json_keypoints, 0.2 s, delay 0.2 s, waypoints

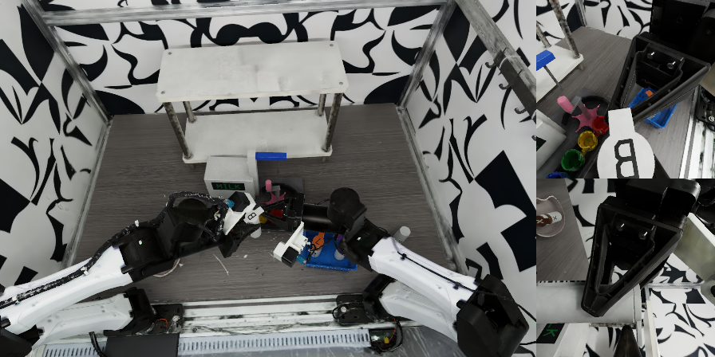R 178 -24 274, 22 97 -4, 3 3 100, 0. L 161 4 254, 42 -79 -46, -89 -47 0, 30. Camera -144 -34 933, 53 -1 -85, -5 -100 -2
{"right": {"points": [151.9, -141.2, 278.5, 178.0, -24.5, 263.8, 178.7, -23.9, 283.8]}, "left": {"points": [111.4, 98.4, 309.0, 139.3, -7.5, 254.0, 183.2, 15.5, 254.2]}}

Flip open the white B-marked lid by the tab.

{"right": {"points": [149.9, -140.9, 288.7, 174.9, -23.6, 277.6, 175.1, -23.5, 297.6]}, "left": {"points": [111.8, 97.2, 304.5, 144.2, -5.3, 247.9, 178.0, 12.4, 248.1]}}
